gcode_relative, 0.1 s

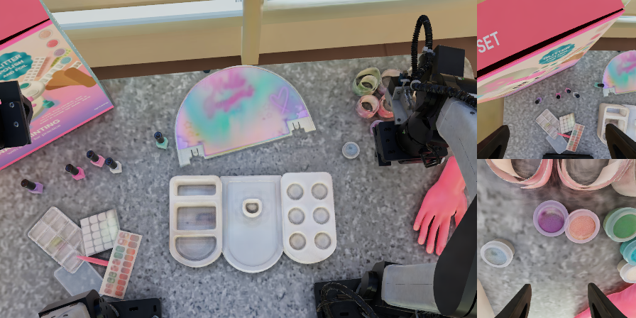R 241 -299 46, -2 0 -100, -1 -100 0, 56. L 268 278 318, 47 2 -88, 3 -100 0, 94. Camera 56 -4 815, 25 -2 -97, -9 -100 0

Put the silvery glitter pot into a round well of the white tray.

T1 G91 G1 X2.9 Y11.2 Z0.7 A0.0 B0.1 C0.2 S55.0
